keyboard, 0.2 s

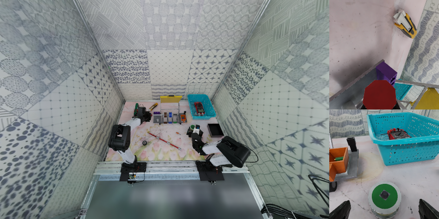R 284 804 416, 19 29 94, 98 1 -20, 87. L -148 786 565, 33 67 67, -1 -70 71, 18. Camera 887, 0 77 63, 100 0 0

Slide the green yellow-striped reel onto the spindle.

R> d1 f6 w7 L> x14
